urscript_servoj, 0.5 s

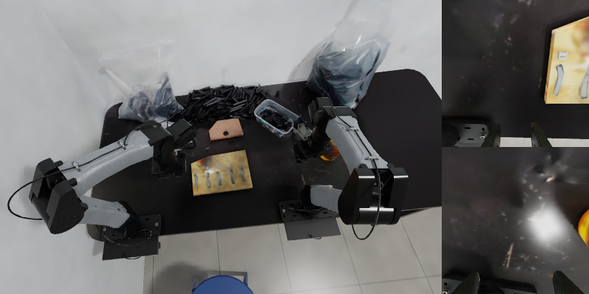R joints -6 67 47 -70 0 -21, 165 -327 92, 0 0 -100, 26 -97 0, 70. L joints -50 80 60 -72 0 -50, 140 145 110, -2 2 -100, 0 -100 -2, 31. Camera -173 3 854, 47 -3 -88, -10 -100 -2
servoj([-0.0975, 1.1641, 0.8160, -1.2247, 0.0013, -0.3603]) # right
rq_move(62) # right
servoj([-0.8672, 1.3914, 1.0408, -1.2499, -0.0020, -0.8691]) # left
rq_move(170) # left

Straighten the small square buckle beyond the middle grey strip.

rq_move(61) # right
servoj([-1.0253, 1.9188, 1.5077, -1.1318, 0.0045, -1.0461]) # left
rq_move(172) # left
